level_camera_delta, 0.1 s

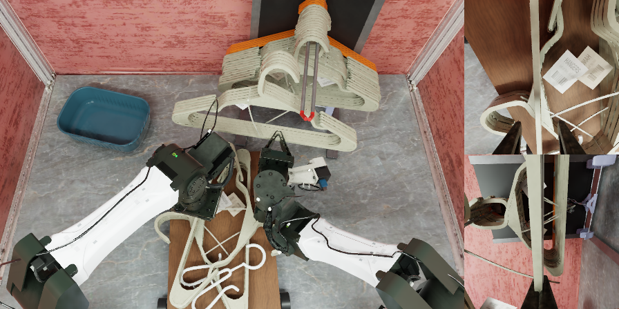R 106 690 389, 17 8 98, -4 100 -8, 4. L -68 767 254, 4 100 8, 96 -2 -26, 39. Camera 913, 1 89 45, 100 -1 0

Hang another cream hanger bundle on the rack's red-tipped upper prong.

R529509519504499499496 L489518489496499502501
